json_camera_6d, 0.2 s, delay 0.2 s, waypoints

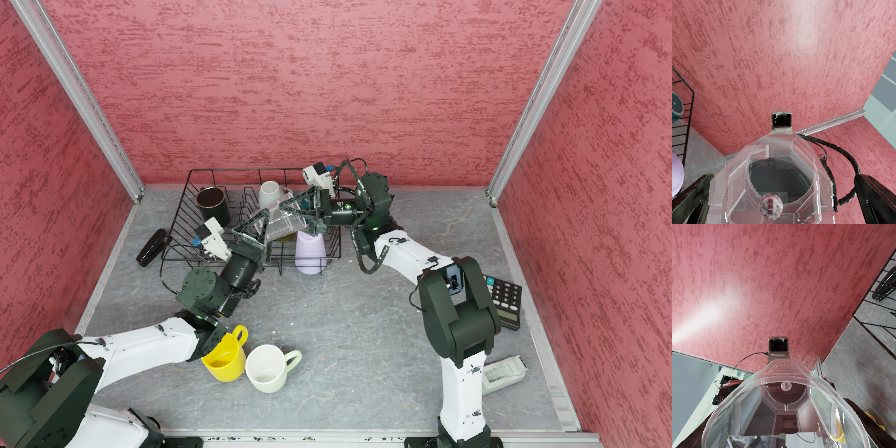R -103 -21 769, -99 3 -11, -9 33 94, 79. L -140 0 753, 41 -84 36, 10 -35 -93, 99. Camera 879, 1 -63 -78
{"right": {"position": [-0.103, -0.021, 0.769], "rotation": [-0.068, -0.942, 0.328, -0.093, 0.334, 0.938], "gripper": 0.079}, "left": {"position": [-0.140, 0.000, 0.753], "rotation": [-0.904, -0.422, 0.061, 0.101, -0.352, -0.931], "gripper": 0.099}}

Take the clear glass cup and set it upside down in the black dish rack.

{"right": {"position": [-0.103, -0.023, 0.771], "rotation": [-0.056, -0.946, 0.320, -0.085, 0.324, 0.942], "gripper": 0.038}, "left": {"position": [-0.136, -0.009, 0.760], "rotation": [-0.906, -0.417, 0.064, 0.101, -0.361, -0.927], "gripper": 0.099}}
